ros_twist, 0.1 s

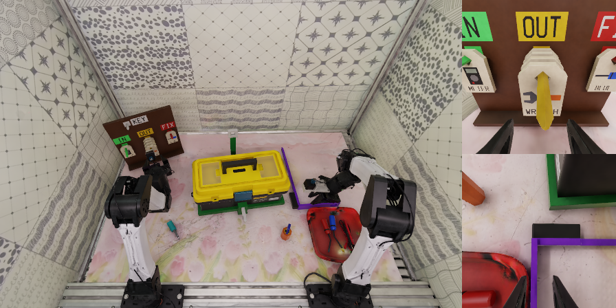R 321 -279 65, -6 54 -84, 100 8 -2, 28. L 502 381 95, 91 40 -10, 40 -92 0, 57. Camera -107 29 895, 62 2 -78, 0 -100 -2

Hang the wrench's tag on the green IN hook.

right_twist: {linear: {x: 0.000, y: 0.000, z: 0.000}, angular: {x: 0.00, y: 0.00, z: 0.00}}
right_gripper: {position: 0.028}
left_twist: {linear: {x: 0.030, y: 0.009, z: -0.002}, angular: {x: 0.00, y: 0.00, z: 0.00}}
left_gripper: {position: 0.058}
